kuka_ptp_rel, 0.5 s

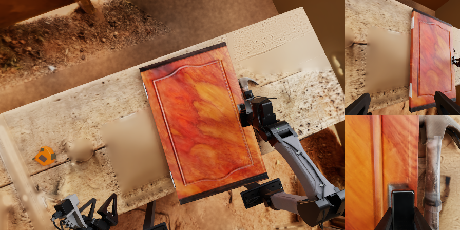R joints 0 105 77 -42 7 -1, 417 -320 74, 33 -12 -94, -4 -99 11, 27. L joints 17 85 101 -79 33 0, 327 308 308, 52 -40 -75, 2 -88 47, 91. Camera 490 54 917, 2 -7 -100, -33 -94 6

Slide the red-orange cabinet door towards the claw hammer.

R: PTP_REL {A1 0.62, A2 -0.76, A3 2.52, A4 -2.33, A5 0.92, A6 0.07}
R: GRIP(0.0)
L: GRIP(92.0)
